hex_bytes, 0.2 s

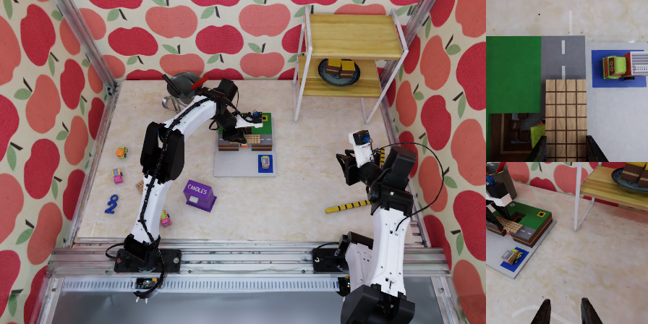R 285 753 437, -37 47 80, 91 0 41, 28. L -10 897 600, 50 86 -2, -1 -2 -100, 35. Camera 968, -1 87 48, 100 1 0

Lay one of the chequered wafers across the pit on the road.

800800800800800800B2C7FE8047FC800800800BF5
